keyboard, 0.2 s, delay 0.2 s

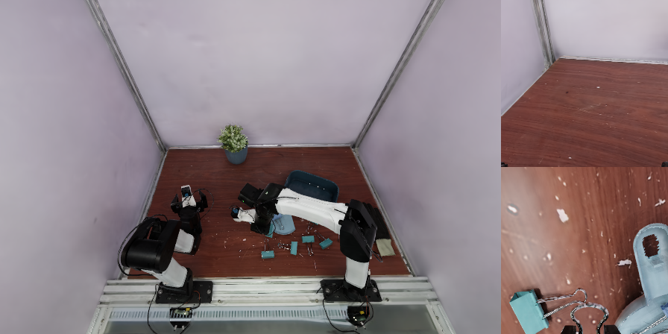R 22 770 325, -13 99 2, 23 1 97, 14. L -283 755 473, -33 12 94, 94 9 32, 87. Camera 874, -1 77 64, 100 1 0

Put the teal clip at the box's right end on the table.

R> a9 f34 s6 q2 x5
